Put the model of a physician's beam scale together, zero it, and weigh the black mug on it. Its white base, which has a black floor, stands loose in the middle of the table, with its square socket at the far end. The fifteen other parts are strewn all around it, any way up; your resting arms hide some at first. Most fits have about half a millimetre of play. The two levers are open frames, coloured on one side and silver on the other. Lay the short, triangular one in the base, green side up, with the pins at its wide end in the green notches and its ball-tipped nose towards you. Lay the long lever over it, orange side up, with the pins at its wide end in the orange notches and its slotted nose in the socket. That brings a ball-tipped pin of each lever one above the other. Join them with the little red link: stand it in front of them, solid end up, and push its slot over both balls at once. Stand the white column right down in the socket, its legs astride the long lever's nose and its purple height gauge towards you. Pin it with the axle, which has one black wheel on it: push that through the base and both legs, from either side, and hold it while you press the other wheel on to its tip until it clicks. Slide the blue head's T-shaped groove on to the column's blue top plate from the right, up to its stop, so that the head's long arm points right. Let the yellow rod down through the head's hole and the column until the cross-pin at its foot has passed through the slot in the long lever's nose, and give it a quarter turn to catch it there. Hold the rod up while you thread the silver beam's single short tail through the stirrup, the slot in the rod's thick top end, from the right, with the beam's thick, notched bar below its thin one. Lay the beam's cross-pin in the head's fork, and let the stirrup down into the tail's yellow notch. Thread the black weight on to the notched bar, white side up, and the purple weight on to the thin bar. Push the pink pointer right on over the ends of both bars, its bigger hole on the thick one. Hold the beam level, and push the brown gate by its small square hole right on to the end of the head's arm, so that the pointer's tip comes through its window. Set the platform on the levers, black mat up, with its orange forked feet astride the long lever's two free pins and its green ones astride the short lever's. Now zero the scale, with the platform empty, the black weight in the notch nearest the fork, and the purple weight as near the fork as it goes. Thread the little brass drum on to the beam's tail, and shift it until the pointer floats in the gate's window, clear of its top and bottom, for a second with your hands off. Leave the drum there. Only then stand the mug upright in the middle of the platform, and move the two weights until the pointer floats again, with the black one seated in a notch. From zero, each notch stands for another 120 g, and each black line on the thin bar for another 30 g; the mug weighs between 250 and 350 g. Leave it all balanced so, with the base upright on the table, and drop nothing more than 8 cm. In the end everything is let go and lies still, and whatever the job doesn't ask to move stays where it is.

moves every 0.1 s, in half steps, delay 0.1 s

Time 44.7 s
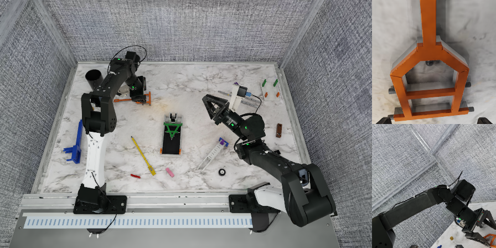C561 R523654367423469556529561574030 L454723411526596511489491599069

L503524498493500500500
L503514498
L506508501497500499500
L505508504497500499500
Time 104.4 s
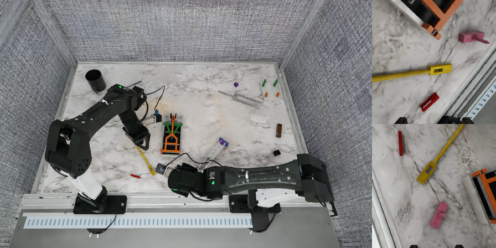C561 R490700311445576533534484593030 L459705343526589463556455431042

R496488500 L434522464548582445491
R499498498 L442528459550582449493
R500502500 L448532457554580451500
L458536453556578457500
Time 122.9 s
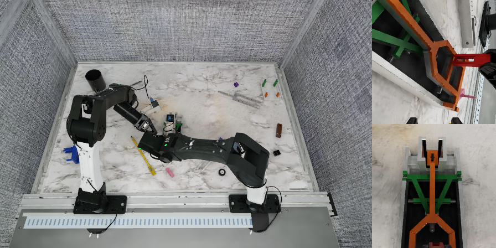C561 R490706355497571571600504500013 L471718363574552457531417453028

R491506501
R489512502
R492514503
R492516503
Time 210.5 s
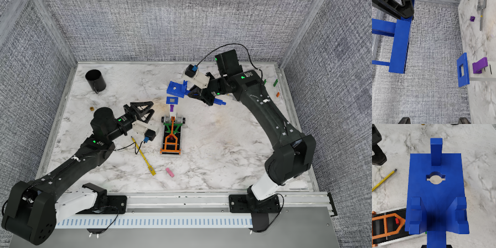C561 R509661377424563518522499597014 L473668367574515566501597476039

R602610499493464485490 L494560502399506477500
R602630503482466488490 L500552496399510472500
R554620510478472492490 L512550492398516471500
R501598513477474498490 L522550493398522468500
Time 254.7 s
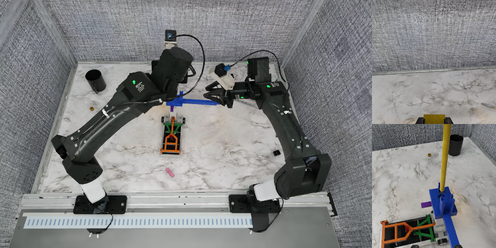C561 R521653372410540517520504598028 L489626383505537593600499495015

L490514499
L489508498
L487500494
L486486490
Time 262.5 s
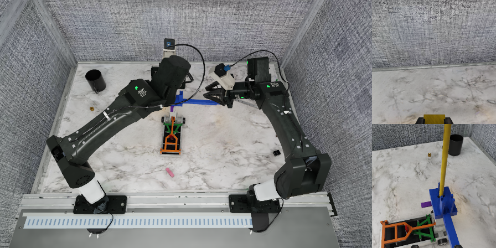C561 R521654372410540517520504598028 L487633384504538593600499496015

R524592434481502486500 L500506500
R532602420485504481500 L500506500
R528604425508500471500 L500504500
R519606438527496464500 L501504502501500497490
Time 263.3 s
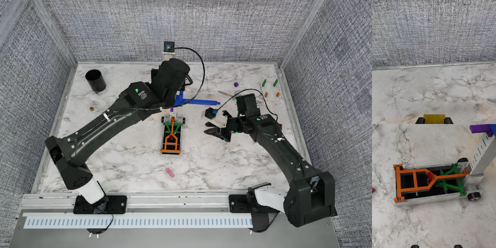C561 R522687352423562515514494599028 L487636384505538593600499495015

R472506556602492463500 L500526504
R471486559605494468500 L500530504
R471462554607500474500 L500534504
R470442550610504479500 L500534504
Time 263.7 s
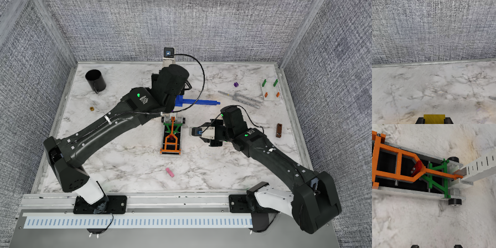C561 R516695353434566534498452588028 L487641383505538593600499495015

R473430532607508485500 L500532504
R476420518604512492500 L500532504
R483422504590512499500 L500532504
R490424495576512503500 L500534504
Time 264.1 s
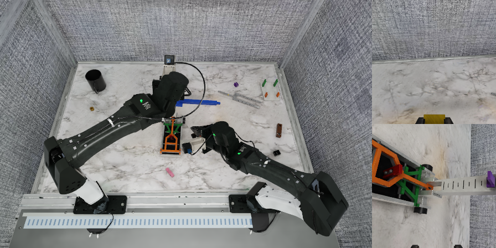C561 R509694351437552558487420558028 L487648383505538593600499495015

R500432504552514507500 L500534504
R506440513534514509500 L500534504
R510450520523512509500 L502532506
R510462515515508509500 L500532504
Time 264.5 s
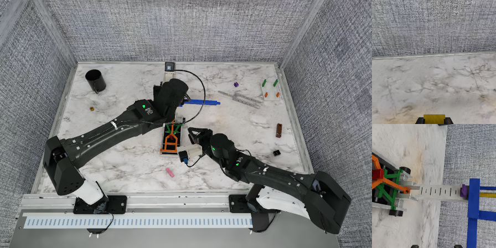C561 R507690349439539569486409539028 L487655383505538593600499495015

R508468512513506509500 L500534504
R505472508510506508500 L499534503
R506478506509504506500 L500524504
R505488504505504504500 L500516504
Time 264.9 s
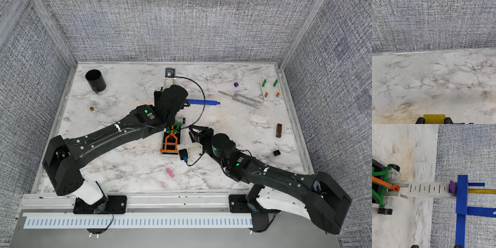C561 R507686350439534572489407535028 L486662383505537593600499495015

R503496501 L500510504501500497490
L500510504
L499510503
L498510504
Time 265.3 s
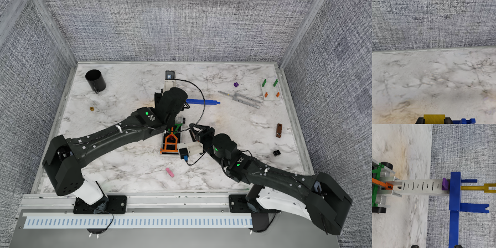C561 R508685350440532573491406533028 L487664383505537593600498495015

L498508504
L498506504
L499504503
L499504503
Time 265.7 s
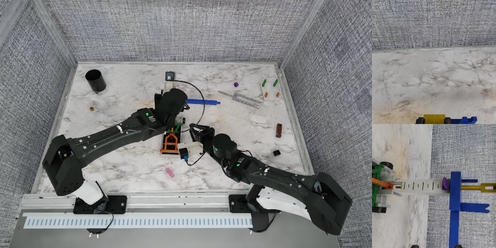C561 R508685350440532573491406534028 L487665383506537593600498495015

L499502503
L498504504
L498504504
L498506504498498501490
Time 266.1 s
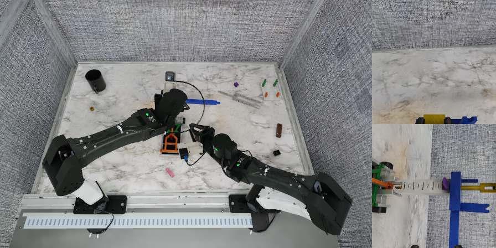C561 R508685350440532573491406534028 L487666383506537593600498495015

L499504503
L499504503
L498504504
L498502504
L499502503
L499502503
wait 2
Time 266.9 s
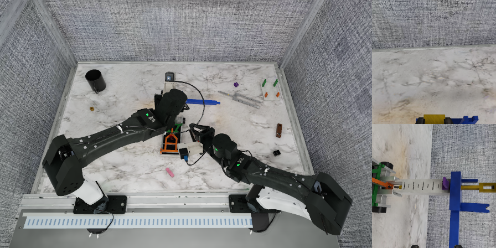C561 R508685350440532573491406534028 L486666383505538593600498495015

hold
hold
L501504502
L501506502
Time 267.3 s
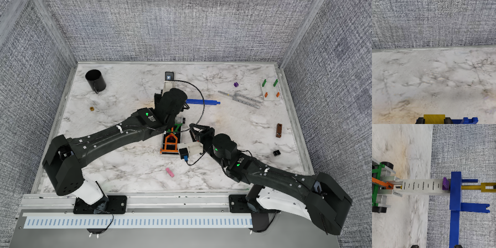C561 R508685350440532573491406534028 L486665383505538593600497495015

L501504502
hold
hold
hold
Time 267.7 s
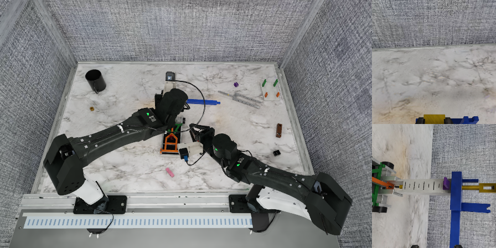C561 R508685350440532573491406534028 L486666384505538592600498496015

hold
L500500500
hold
L500502500
L500504500
L500504500
L500506500
L500506500
L500508500502500499490
L500508500
L500510500
L499514498
L498516497
L498518497
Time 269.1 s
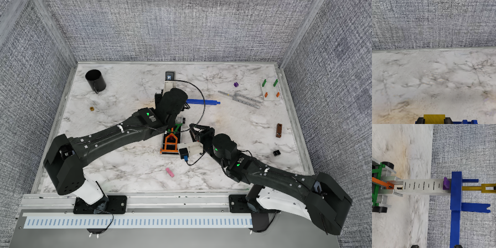C561 R508685350440532573491406534028 L487665384505537593600497496015

L498520497
L498518497
L498516497
L498516497
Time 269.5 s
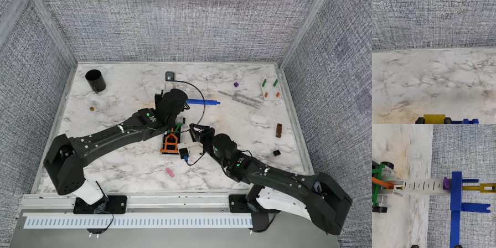C561 R508685350440532573491406534028 L487666384505537593600497496015

L498514497
L498512497
L499504498
hold
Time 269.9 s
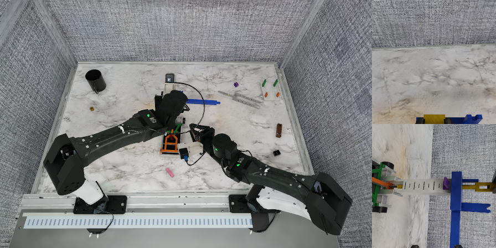C561 R508685350440532573491406534028 L486668384504537593600498496015

hold
hold
L500500500
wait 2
L500502500
hold
L500502500
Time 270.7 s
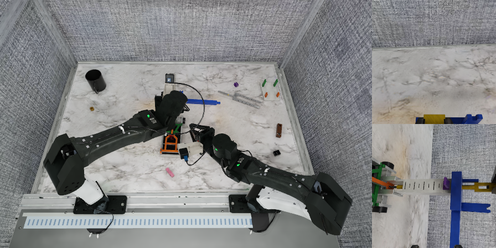C561 R508685350440532573491406534028 L486668384505537593600498496015

L500502500
L500502500
L500504500
hold
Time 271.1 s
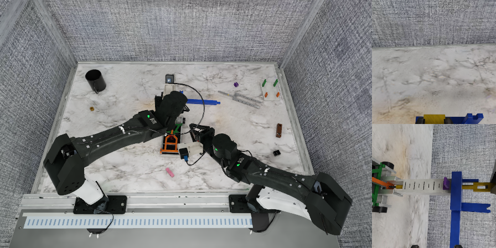C561 R508685350440532573491406534028 L486669383505537593600498496015

L500504500
hold
L500504500
L501504502
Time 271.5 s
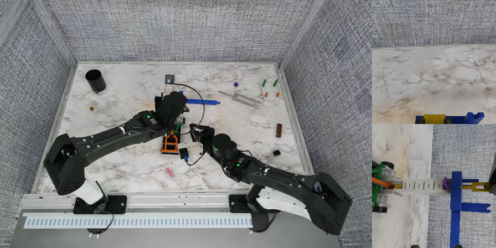C561 R508685350440532573491406534028 L486669383505537593600498496015

L501504502
L500506500
L500506500
L500506500
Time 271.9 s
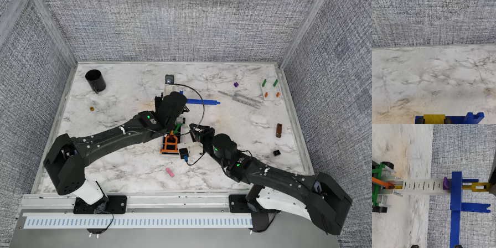C561 R508685350440532573491406534028 L486670383505537593600497496015

L501504502
L501506502
L501506502
L501508502
L501508502
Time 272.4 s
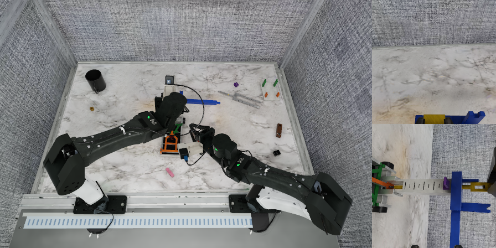C561 R508685350440532573491406534028 L486670383505537593600497496015

L501508502
L501508502
L501508502
L501510502
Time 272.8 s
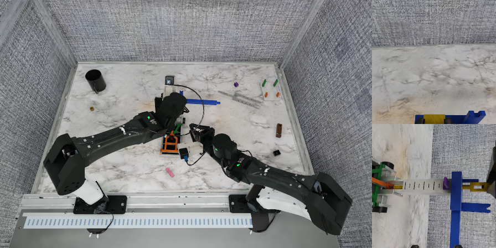C561 R508685350440532573491406534028 L486670383505537593600497496015

L501510502
L501510502
L501510502
L501510502
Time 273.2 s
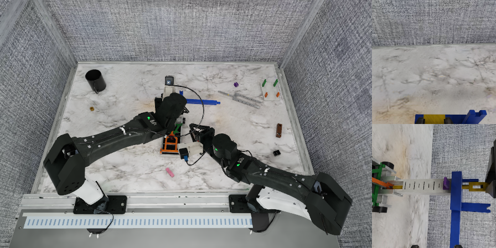C561 R508685350440532573491406534028 L486671383505537593600497496015

L501510502
L501508502
L501508502
L501508502
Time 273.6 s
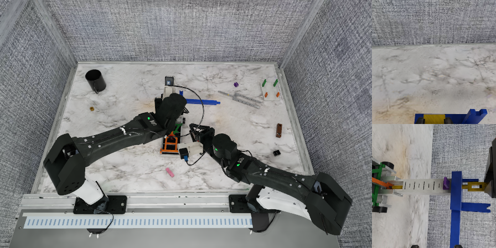C561 R508685350440532573491406534028 L486671383505537593600497496015

L501508502
L501506502
hold
hold
hold
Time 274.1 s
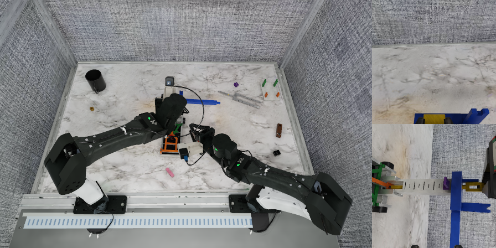C561 R508685350440532573491406534028 L486672384505537593600497496015

hold
L502498499500506500490
L502498499500512500490
L499498498502510499490
L499496498502508499490
L499496498
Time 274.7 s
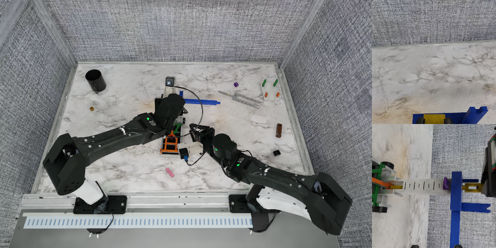C561 R508685350440532573491406534028 L486672384508537593600498492015

L497496499
L497496499
L496496498
L503496498501514497490
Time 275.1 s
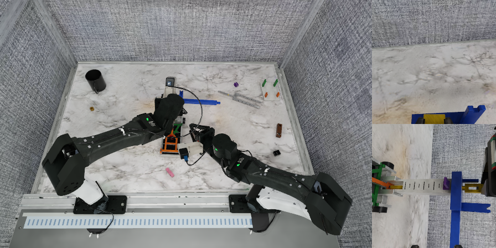C561 R508685350440532573491406534028 L487672384509537593600498491015

L509494496501526497490
L511494495499534498490
L514494496500536500490
L516494492501538502490
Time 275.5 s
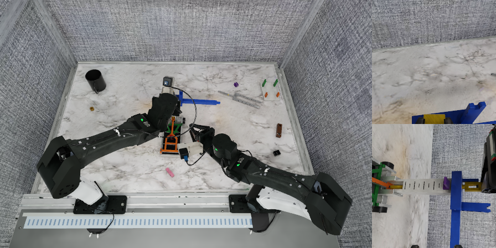C561 R508685350440532573491406534028 L486672385519537591598497481015

L515494490501538502490
L515494490501540502490
L517494489501540502490
L516494487501540502490
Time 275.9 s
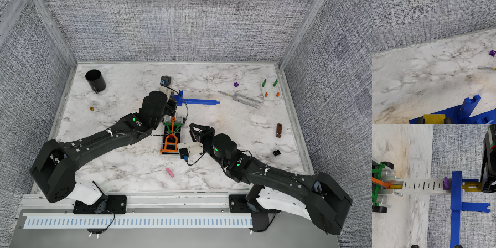C561 R508685350440532573491406534028 L486672386534537587594497465015

L516494487502538503490
L514500484500540504490
L511504481497540507490
L512498482498534504490
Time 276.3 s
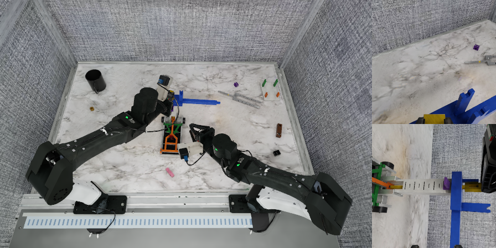C561 R508685350440532573491406534028 L486672386547537580587497450015

L514492484499528503490
L514486484501522502490
L511482488501520502490
L511476488503520501490
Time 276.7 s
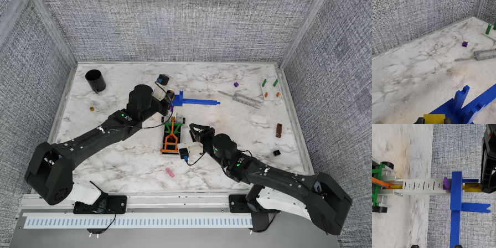C561 R508685350440532573491406534028 L487672387556537574580497441015

L510476489502516499490
L511482491500516500490
L512488492498516501490
L513494494497518502490
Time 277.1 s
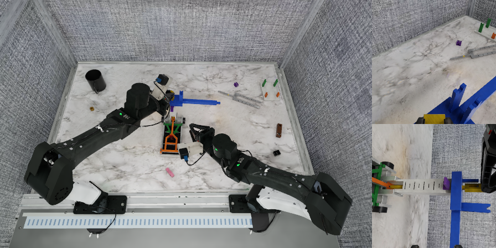C561 R508685350440532573491406534028 L487672387560537571577498436015

L514498496497518502490
L515500497495518503490
L514500496495522503490
L514498496497528502490
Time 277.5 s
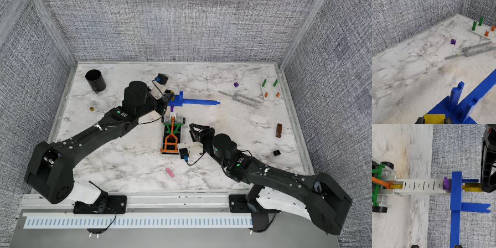C561 R508685350440532573491406534028 L487672387565538566572497431015

L513496494497534502490
L512496492497536502490
L513494491497538502490
L512492490498538501490
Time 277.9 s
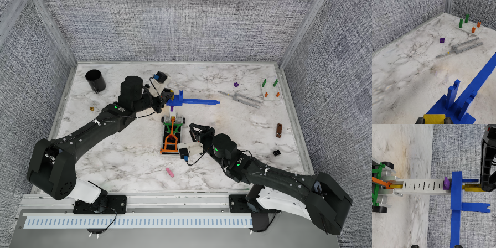C561 R508685350440532573491406534028 L488672388573538557563496422015

L511492488498538501490
L510490489498538501490
L510488489498538501490
L507490488498538501490
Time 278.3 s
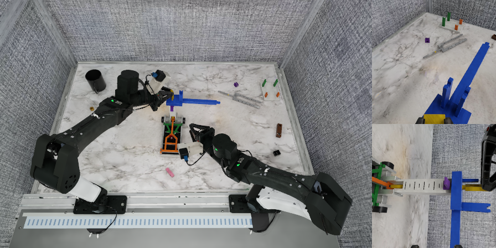C561 R508685350440532573491406534028 L488672389581538544549496413015

L507490488498538501490
L507490488497536499490
L507492488496534500490
L506492487497532499490
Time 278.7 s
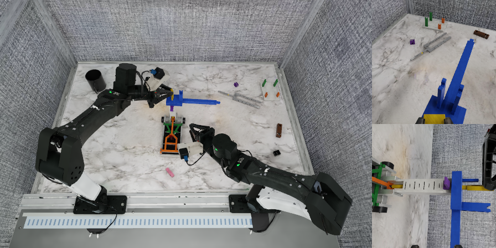C561 R508685350440532573491406534028 L489671389587538530535495406015

L504490488497530499490
L504490488497530499490
L504490488497528499490
L504492488497528499490
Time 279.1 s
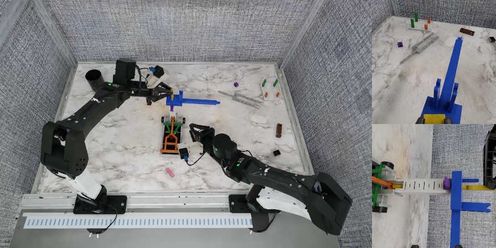C561 R508685350440532573491406534028 L490671390590538519522495403015

L503490486497526499490
L501490487497526499490
L501490487497524499490
L501492487496524498490
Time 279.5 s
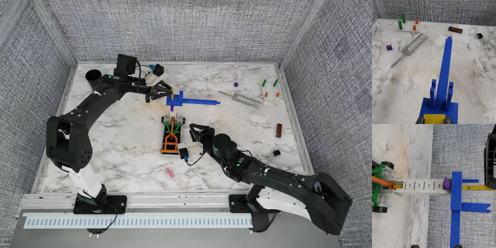C561 R508685350440532573491406534028 L490670390592538508511495401015

L501492487496522498490
L501492487494520499490
L502490492496518498490
L502490496499518498490
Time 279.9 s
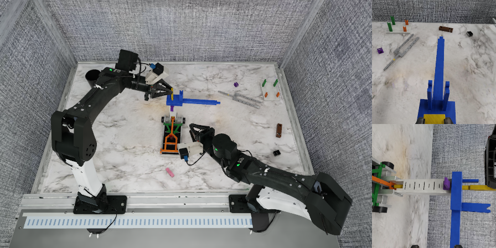C561 R508685350440532573491406534028 L491670390592538500502495400015

L500486493501514497490
L500480488504510495490
L499478487507506496490
L500478488504504495490
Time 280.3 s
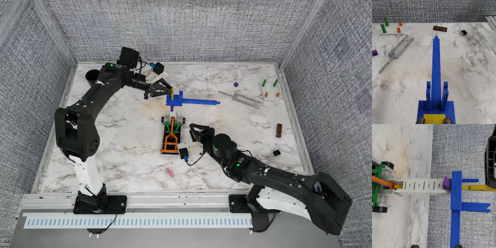C561 R508685350440532573491406534028 L491670390592538496497495400015

L500478488504504495490
L501478490504504495490
L501478490504504495490
L501478490
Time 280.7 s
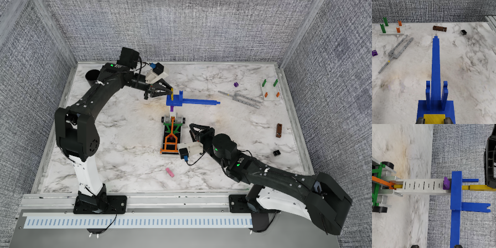C561 R508685350440532573491406534028 L491670390592538495497496400015

L501478490502504496490
L501478490
L501478490
L500478493
L501480494
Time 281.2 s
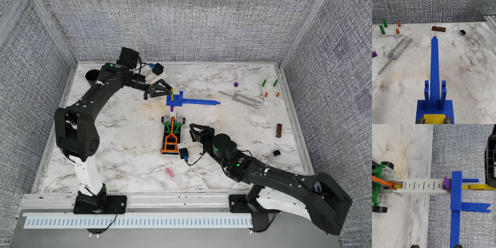C561 R508685350440532573491406534028 L491670389592538495496497400015

L502484496
L502492496
hold
hold
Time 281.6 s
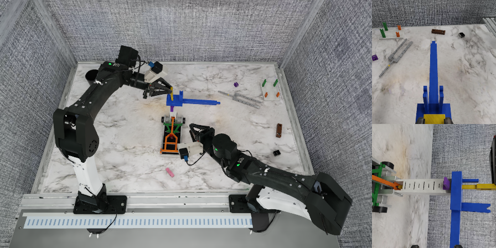C561 R508685350440532573491406534028 L491667389593537495495497400015

hold
R501490523489504498500
R500480545478508495500
R508444578471518500500
R512422597466522503500
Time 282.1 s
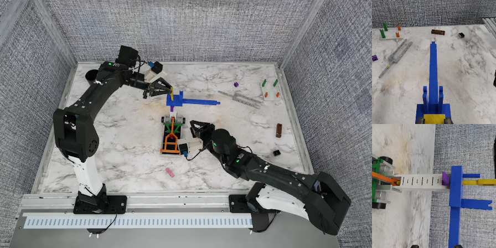C561 R509682355443536574491408538028 L491667389593537495495497400015

R532420598461526506500
R546432594456526505500
R571450580451530505500
R589460571448532505500
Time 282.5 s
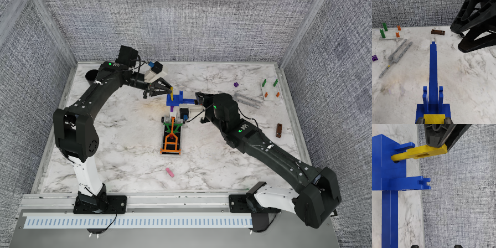C561 R514663375454542578505413549028 L491667389593537495495497400015

R606486572447536503500
R612504578443538501500
R608548583442538495500
R603578581442536492500
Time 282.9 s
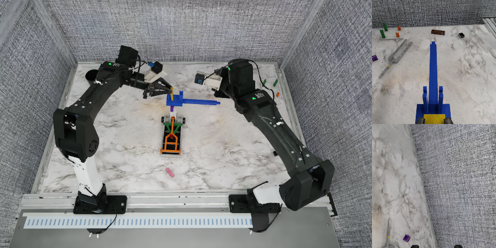C561 R531653392470555578521424562028 L491667389593537495495497400015

R589614568444530486500
R582630561445526485500
R580636546449522483500
R584636538453522483500
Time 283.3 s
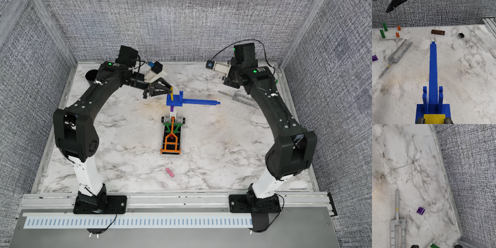C561 R546668407486575565528441575028 L491667389593537495495497400015

R589634524455522482500
R593632519456520480500
R593632511456518480500
R594632506458516482500
